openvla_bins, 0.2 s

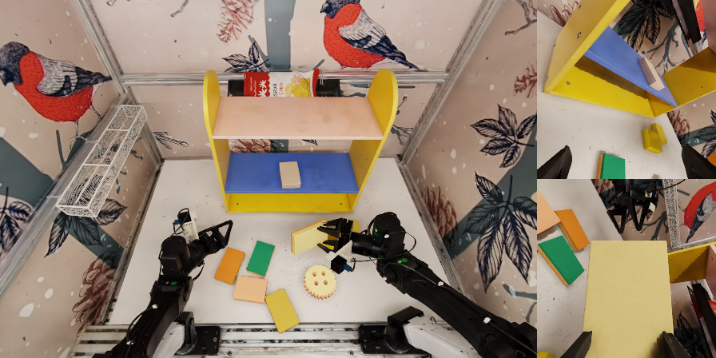R 146 161 753, -91 -14 40, -6 -89 -45, 56. L -150 152 820, 52 -52 68, 63 -31 -72, 94. Camera 898, -1 -64 -77

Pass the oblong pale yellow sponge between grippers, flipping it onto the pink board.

102 127 118 159 114 117 41 141 132 110 115 162 128 255
